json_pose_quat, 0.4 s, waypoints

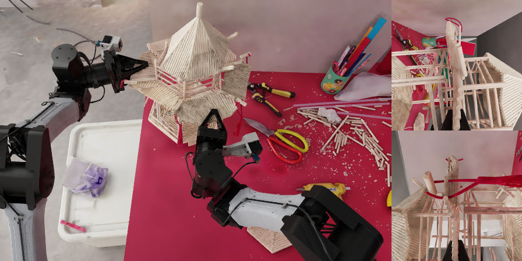R 412 -63 219, 99 -13 2, 3 4 -100, 5. L 558 114 222, 24 -97 1, -5 0 100, 7. Camera -14 -7 887, 50 -2 -87, -1 -100 1
{"right": {"position": [0.412, -0.063, 0.219], "rotation": [0.482, -0.449, 0.536, -0.528], "gripper": 0.005}, "left": {"position": [0.558, 0.114, 0.222], "rotation": [0.703, 0.700, 0.071, 0.102], "gripper": 0.007}}

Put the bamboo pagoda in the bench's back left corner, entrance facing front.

{"right": {"position": [0.425, -0.036, 0.187], "rotation": [0.408, -0.423, 0.570, -0.574], "gripper": 0.000}, "left": {"position": [0.606, 0.104, 0.189], "rotation": [0.704, 0.708, 0.053, 0.031], "gripper": 0.001}}
